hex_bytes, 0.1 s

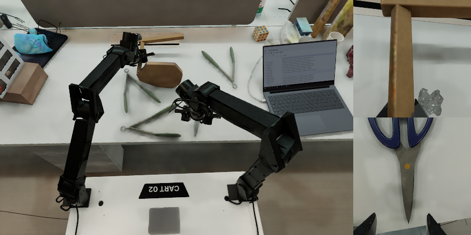R 77 764 411, 5 97 25, 99 -1 -17, 48. L -172 782 761, 16 74 66, 98 -21 -1, 19. Camera 847, 0 88 48, 100 0 0

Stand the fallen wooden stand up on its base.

8008008008008008007C182081F7C48888358AED40
